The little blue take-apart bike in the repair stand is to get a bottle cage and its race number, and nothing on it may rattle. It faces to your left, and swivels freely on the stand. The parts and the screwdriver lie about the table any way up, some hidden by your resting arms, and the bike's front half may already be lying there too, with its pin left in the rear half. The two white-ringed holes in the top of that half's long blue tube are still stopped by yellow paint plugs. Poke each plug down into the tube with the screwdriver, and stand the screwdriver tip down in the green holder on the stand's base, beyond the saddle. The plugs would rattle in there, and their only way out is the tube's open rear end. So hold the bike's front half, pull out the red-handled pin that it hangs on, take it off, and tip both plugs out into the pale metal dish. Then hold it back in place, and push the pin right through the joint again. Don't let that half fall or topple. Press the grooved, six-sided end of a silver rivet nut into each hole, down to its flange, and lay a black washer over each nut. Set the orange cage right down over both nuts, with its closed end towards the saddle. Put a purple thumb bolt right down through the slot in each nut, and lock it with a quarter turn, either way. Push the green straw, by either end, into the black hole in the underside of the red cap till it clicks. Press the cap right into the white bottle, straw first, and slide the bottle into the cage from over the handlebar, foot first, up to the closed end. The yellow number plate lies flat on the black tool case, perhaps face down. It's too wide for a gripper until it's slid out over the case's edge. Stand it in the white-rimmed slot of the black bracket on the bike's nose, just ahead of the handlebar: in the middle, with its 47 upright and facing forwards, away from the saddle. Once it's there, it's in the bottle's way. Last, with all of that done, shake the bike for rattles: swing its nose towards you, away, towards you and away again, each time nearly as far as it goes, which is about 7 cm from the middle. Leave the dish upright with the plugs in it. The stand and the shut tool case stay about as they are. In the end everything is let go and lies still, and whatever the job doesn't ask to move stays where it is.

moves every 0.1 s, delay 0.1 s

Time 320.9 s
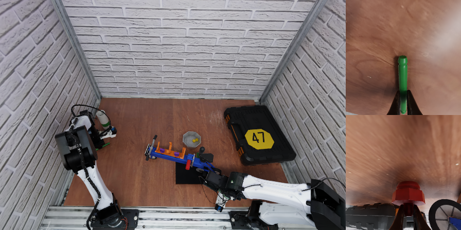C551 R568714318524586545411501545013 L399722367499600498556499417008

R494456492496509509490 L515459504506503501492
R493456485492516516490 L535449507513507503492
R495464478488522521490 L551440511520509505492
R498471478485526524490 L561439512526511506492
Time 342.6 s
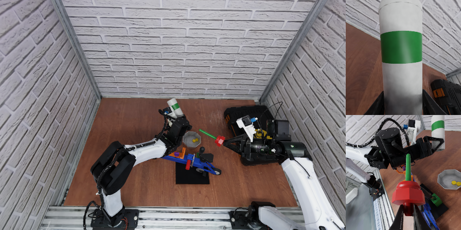C551 R553653336411536530545551573014 L512676389518528594578437504047

L508432472523497451490
L505434467522498451490
L501437462520500451490
L498438460519501450490
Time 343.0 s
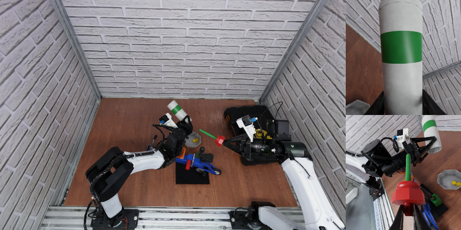C551 R553653336411536530545551573014 L517667378529506596546412491047

L496440457517502450490
L495440456516503449490
L492449469513500461490
L488457484510497472490
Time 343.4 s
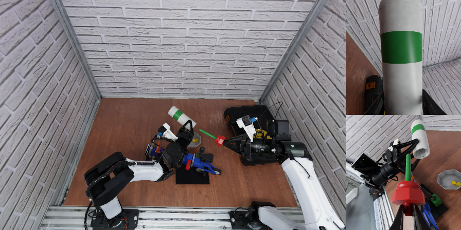C551 R553653336411536530545551573014 L520658365535484592508402480047

R491499506 L486467495507495483490
R483498511 L487477499504494489490
R485499511 L489483500503494492490
R491501509 L490485500502494494490
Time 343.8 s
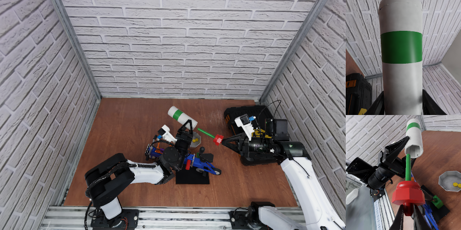C551 R550652337411535529544552573013 L519654364532477592498403477047

R498502507 L492487500502496495490
R499503505 L495489500502497497490
R499504503 L498491500
R499505503 L500494500
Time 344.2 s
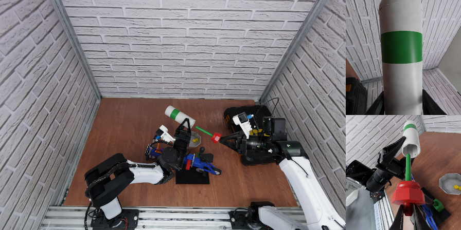C551 R549651338411535530545552573014 L517651364527475593494403475047

R499505502 L501496500
R499505500 L502497500
R499505500 L502499500
R499504499
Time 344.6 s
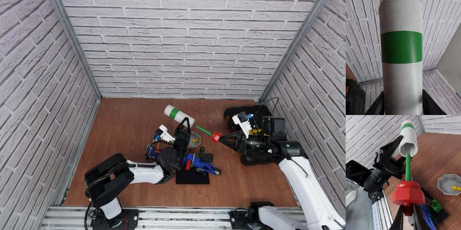C551 R549652339412536531546551573014 L516650364526473593494404474047

R500502499
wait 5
R497500502
R495501504500498500490
R486500510
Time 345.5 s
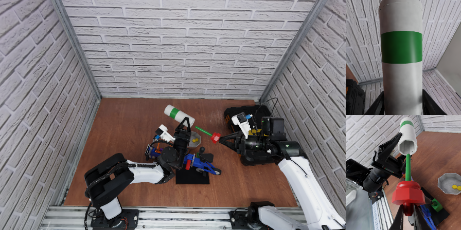C551 R549652339412536530546551573014 L516650364526473593494404474047

R480498516
R473494521
R474490524504502500490
R480487523505502501490 L504500498
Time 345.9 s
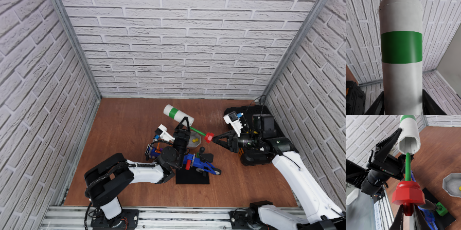C551 R541656342411539525544555571013 L514650366522474594495403474047

R481482524508502502490 L511500493500505501490
R481479524509502502490 L516499491501508501490
R481478525510502502490 L519498489502510501490
R482478524511502502490 L524497487502512501490
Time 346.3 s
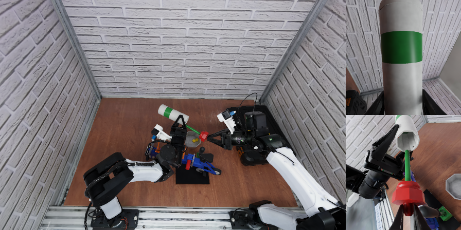C551 R538656344411540524544557570014 L509651368515475596496403476047

R484478523511502502490 L528497484503514501490
R485478523512502502490 L532496483503516501490
R485478523512502502490 L534496482503517502490
R484477524513502503490 L536495481503518502490
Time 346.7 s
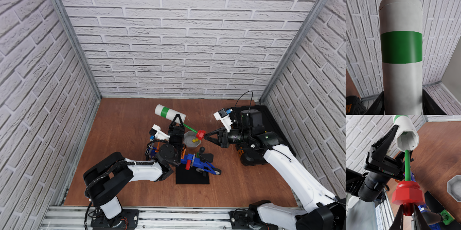C551 R535656346412541523545558568014 L506651370509477597497403477047

R483477524513502503490 L538495480504519502490
R484477524513502503490 L540495479504520501490
R486477522514502503490 L543495478504521501490
R488477521514501503490 L545494477505522501490
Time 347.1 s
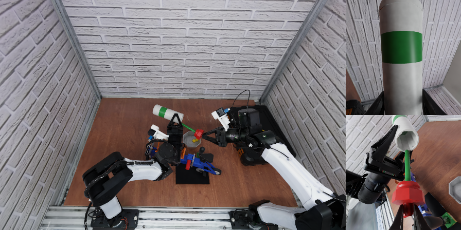C551 R533656346412541523545558568014 L504651370506477597498403477047

R489477521514501503490 L546494477505523502490
R489476521514501503490 L546494477505523502490
R490476521514501503490 L546494477505523501490
R490476521514501503490 L547494477505523501490
R490476520514502503490 L547494477505523501490
